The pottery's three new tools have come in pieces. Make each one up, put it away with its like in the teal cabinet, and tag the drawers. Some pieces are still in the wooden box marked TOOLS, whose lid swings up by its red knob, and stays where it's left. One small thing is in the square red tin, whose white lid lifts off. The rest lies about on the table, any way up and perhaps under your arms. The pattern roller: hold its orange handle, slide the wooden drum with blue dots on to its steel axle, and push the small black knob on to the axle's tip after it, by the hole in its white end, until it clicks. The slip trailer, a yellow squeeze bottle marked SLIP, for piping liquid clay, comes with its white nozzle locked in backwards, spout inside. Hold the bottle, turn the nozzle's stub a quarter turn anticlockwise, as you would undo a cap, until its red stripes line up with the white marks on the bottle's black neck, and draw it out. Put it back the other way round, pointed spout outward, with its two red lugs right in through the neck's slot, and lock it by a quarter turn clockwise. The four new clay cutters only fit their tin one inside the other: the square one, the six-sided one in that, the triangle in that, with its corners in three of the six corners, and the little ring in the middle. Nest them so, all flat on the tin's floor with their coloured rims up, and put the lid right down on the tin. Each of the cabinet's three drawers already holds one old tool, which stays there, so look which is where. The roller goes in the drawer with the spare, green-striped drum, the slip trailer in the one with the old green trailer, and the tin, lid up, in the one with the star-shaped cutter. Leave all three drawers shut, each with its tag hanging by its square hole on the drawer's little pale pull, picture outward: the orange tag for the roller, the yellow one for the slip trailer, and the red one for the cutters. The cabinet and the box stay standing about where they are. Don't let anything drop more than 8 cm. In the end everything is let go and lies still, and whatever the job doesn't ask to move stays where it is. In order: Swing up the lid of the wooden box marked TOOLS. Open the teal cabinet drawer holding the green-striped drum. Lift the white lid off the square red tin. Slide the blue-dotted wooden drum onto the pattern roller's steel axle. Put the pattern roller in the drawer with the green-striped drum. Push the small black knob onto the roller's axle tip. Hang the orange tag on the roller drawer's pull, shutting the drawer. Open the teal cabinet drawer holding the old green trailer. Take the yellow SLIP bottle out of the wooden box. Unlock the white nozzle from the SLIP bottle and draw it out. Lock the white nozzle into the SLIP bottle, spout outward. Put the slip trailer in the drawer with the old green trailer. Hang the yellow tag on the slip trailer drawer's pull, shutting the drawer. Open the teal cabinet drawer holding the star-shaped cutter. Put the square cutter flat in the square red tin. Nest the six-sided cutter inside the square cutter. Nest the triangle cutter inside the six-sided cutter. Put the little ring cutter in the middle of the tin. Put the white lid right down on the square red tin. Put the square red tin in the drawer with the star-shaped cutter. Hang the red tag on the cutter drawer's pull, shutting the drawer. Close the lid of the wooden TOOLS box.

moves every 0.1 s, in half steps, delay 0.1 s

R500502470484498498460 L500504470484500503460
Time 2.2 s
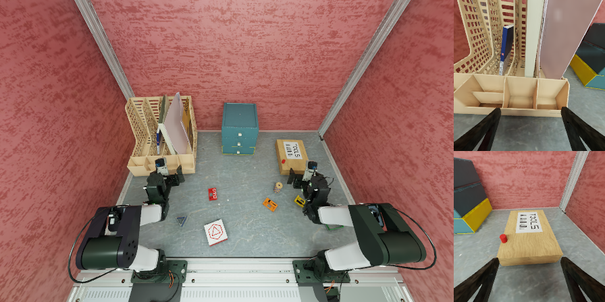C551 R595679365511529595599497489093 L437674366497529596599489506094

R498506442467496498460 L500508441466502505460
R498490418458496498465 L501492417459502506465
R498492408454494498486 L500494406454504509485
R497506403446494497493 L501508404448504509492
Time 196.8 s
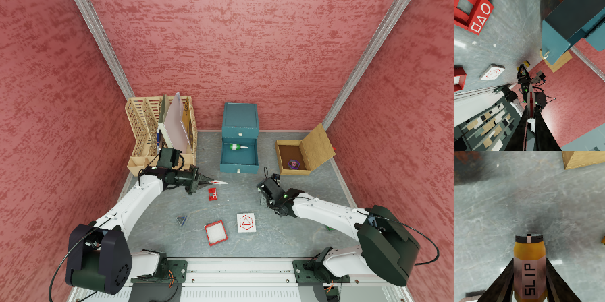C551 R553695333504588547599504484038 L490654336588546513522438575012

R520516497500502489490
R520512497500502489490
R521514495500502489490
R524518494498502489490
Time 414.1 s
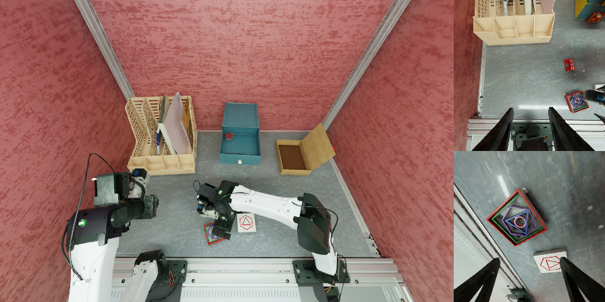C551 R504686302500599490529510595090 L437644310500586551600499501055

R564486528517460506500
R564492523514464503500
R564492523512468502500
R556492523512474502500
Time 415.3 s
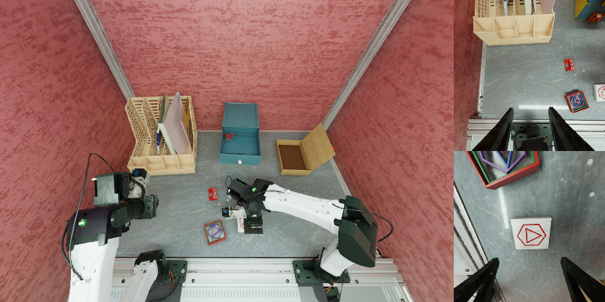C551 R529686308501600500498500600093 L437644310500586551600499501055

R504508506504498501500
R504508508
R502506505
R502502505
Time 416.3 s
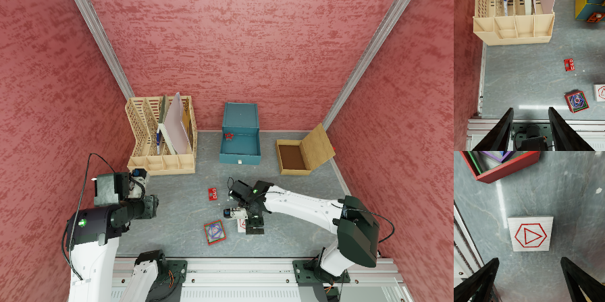C551 R530688309501600501497499600093 L437644310500586551600499501055

hold
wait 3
R490516505501500503500
R481530506
R483532506
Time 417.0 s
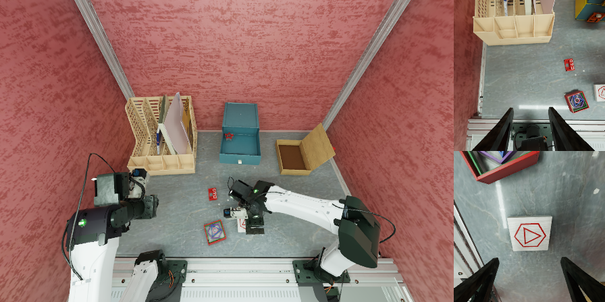C551 R530688309500600502497498600093 L437644310500586551600499501055

R485542501
R490548498
R493550495496500494500
R495542496
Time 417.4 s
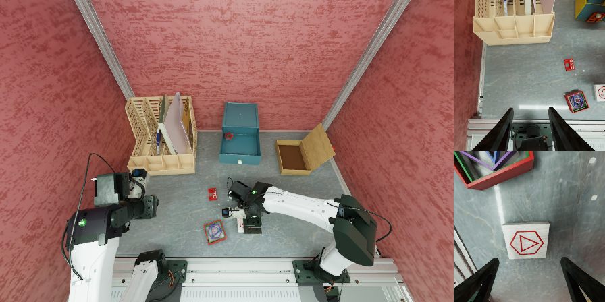C551 R528692311498600503497497600093 L437644310500586551600499501055

R496538494
R496536492
R497538490496500494500
R497538490496500494500
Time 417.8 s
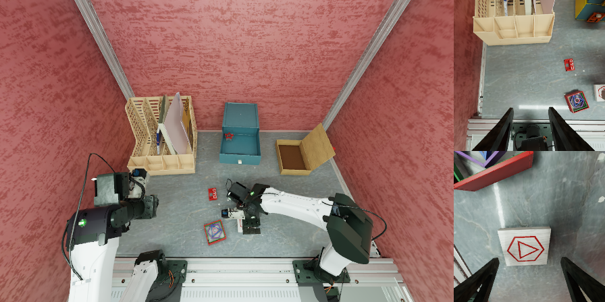C551 R527695311498600503497497600093 L437644310500586551600499501055

R498538489496500494500
R498532489496500494500
R500526489496500494500
R500522489496500494500
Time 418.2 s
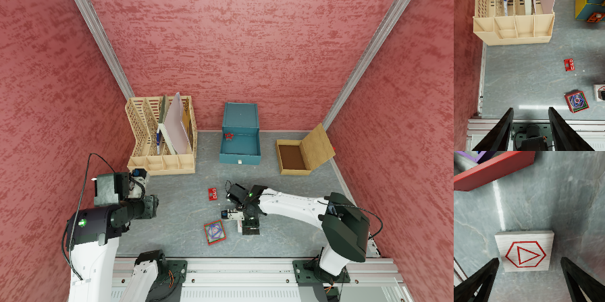C551 R527697311498600503497497600093 L437644310500586551600499501055

R500520489496500494500
R502520490496500494500
R500520489496500494500
R501518492
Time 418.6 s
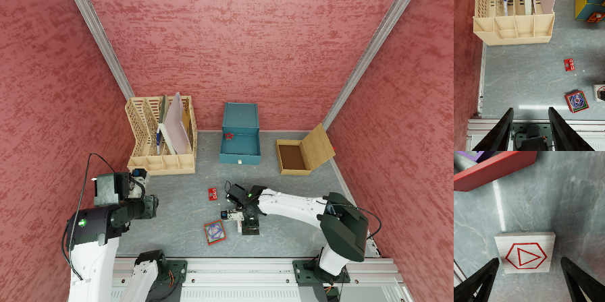C551 R527698310499600502496498600093 L437644310500586551600499501055

R500510494
hold
hold
hold
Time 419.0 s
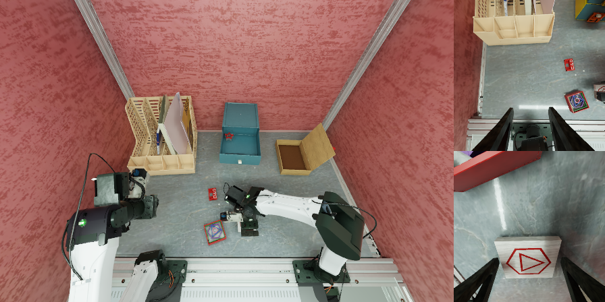C551 R527700310500600502497498600093 L437644310500586551600499501055

hold
hold
R502500501500500500460
R502500501500500500460
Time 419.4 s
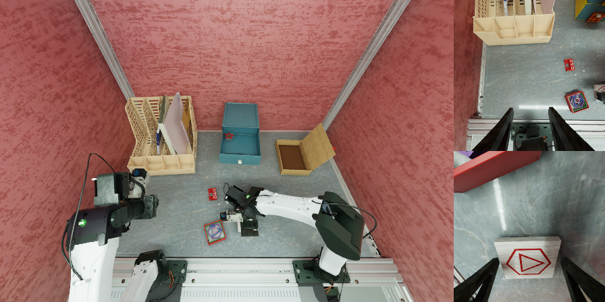C551 R527700310500600502497498600085 L437644310500586551600499501055

R500500500500500500460
R500500500500500500460
R500500500500500500460
hold
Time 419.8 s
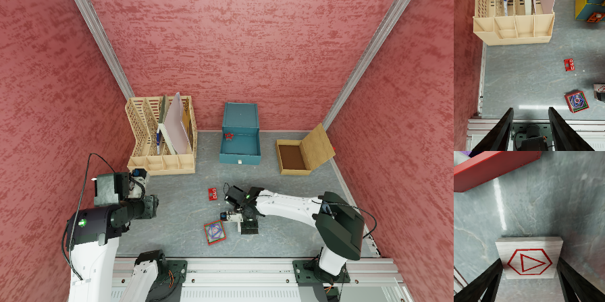C551 R527700310500600502497498600077 L437644310500586551600499501055

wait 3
R510466491496500494490
R519434483493498489490
R494422476493492491490
R461420473496484494490
R443428469497480497490
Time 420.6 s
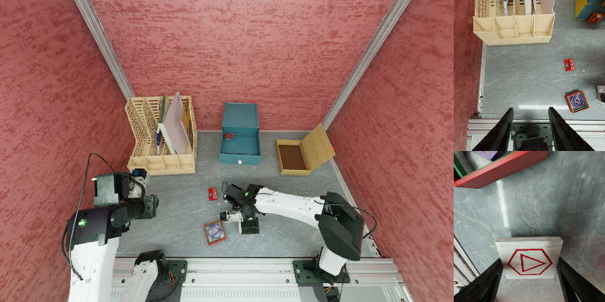C551 R526694308504600499495501600077 L437644310500586551600499501055

R438448465496478494490
R440464465495478490490
R440470465493478489490
R460474475496484492490
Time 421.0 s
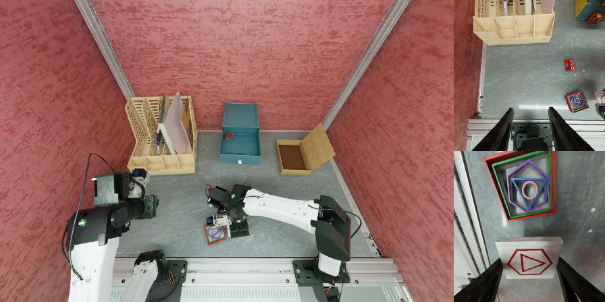C551 R513686303504600500483501599077 L437644310500586551600499501055

R460476481497484497490
R459480485499486497490
R445482486500484500490
R450486486499484502490
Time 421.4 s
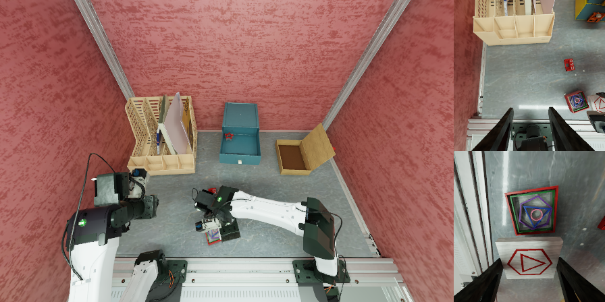C551 R504684301504600500476502597077 L437644310500586551600499501055

R464486487500486500490
R479496492500490500490
R489504496499492497490
R494510498499494497490
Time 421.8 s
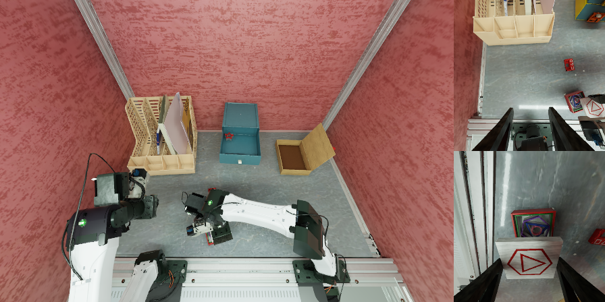C551 R497684299503600500471501596077 L437644310500586551600499501055

R492512499
R490510498
R488510498501494503490
R488512498501494504490
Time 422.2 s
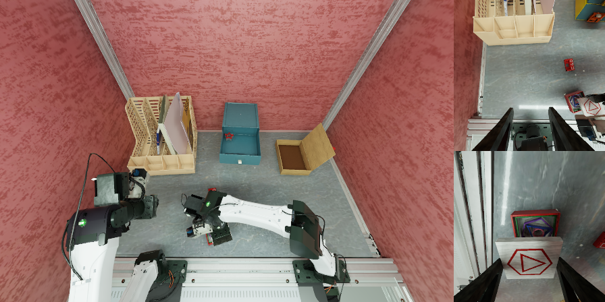C551 R497686299505600499470502596077 L437644310500586551600499501055

R490512498
R494510500
R494504500
R496502499
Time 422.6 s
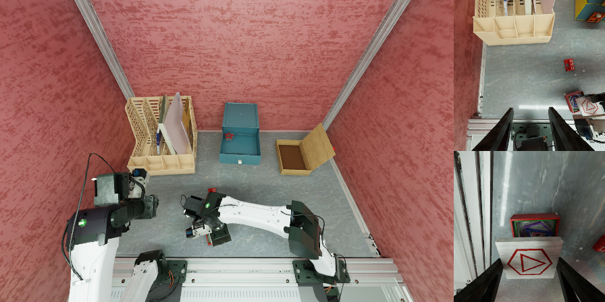C551 R496687299504600500470501595077 L437644310500586551600499501055

hold
hold
hold
hold
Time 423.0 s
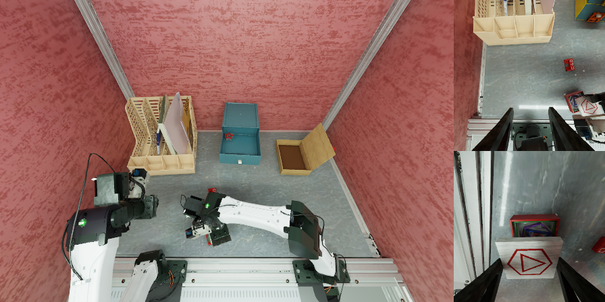C551 R496688299504600500469501595077 L437644310500586551600499501055

hold
hold
R494502498
R489508496500498500490
R485510494
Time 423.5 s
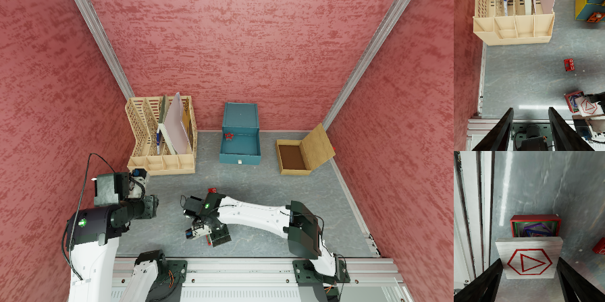C551 R496688298504600500468502595077 L437644310500586551600499501055

R481508495
R481500499501498504490
R483496505
R486496508
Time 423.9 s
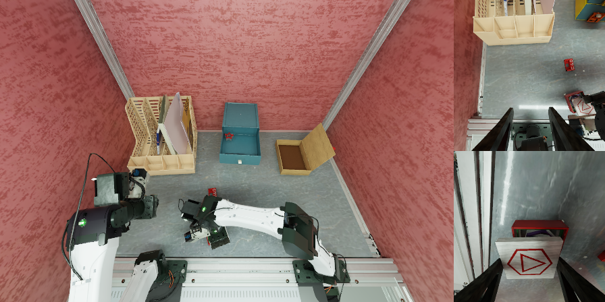C551 R495691297506600499466503594077 L437644310500586551600499501055

R488500510
R489502513
R490500511
R491496512
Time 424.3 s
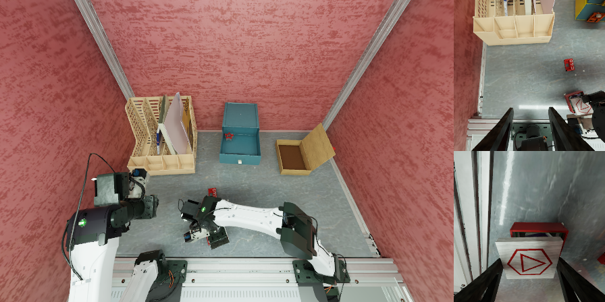C551 R494692297505600499465502594077 L437644310500586551600499501055

R492492510
R493492508
R493492508
R495492509
R495492509
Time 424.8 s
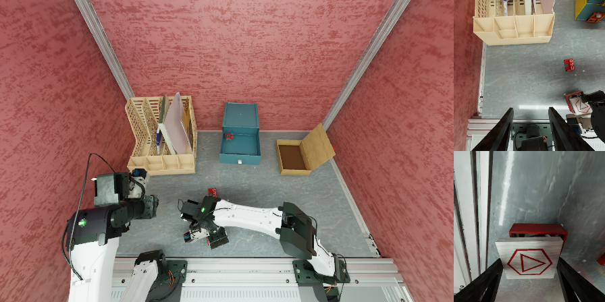C551 R493692297505600500465502594077 L437644310500586551600499501055

R496494505
R497496503
hold
hold
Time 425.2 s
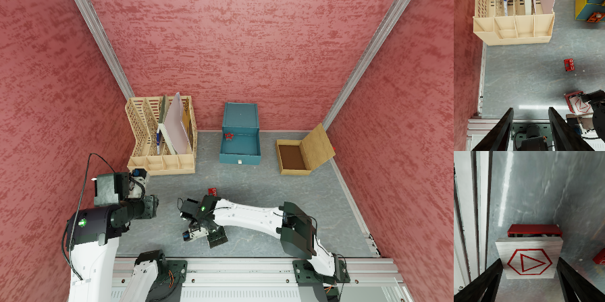C551 R493692298503600500465501594077 L437644310500586551600499501055

hold
R501502503
R501504504
R500504506501502498490
R497506508
R498506506
R501506504501502498490
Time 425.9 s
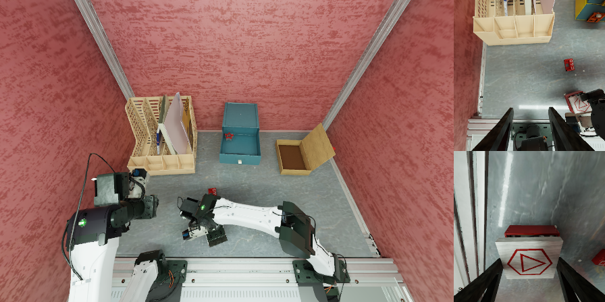C551 R492692299503600500466501594077 L437644310500586551600499501055

R501506504
R499506504
R498510506501502503490
R499512504502502505490
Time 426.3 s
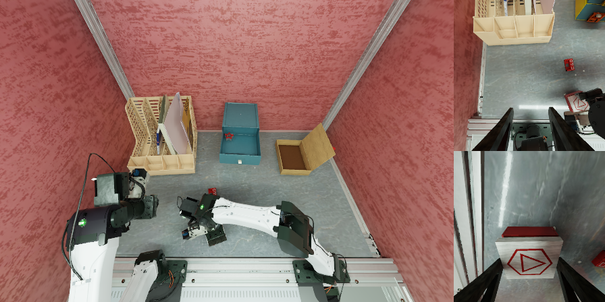C551 R492693299503600500466501594077 L437644310500586551600499501055

R501514503504502506490
R507516498504502506490
R509516499
R509514499
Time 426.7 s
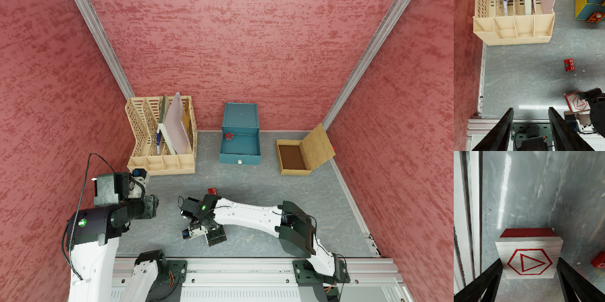C551 R491693300500600501466499594077 L437644310500586551600499501055

R509514499
R509514499
R507514498
R509514499
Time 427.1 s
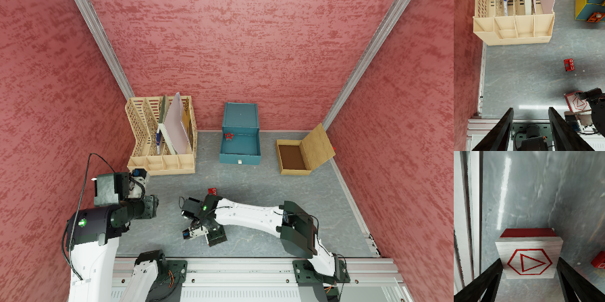C551 R491694300499600501467499594077 L437644310500586551600499501055

R508512501
R508512501
R508512501
R508512501
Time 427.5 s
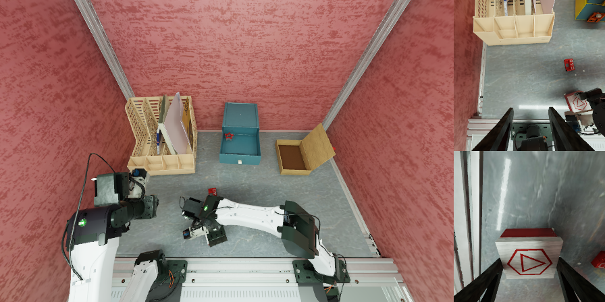C551 R491694300498600501467499594077 L437644310500586551600499501055

R508512501
R508512501
R508512501
R508504501
R509496499500500494490
R506490500
R504482501501500498490
R499476502
R497468503501500503490
R497470503
R497474503
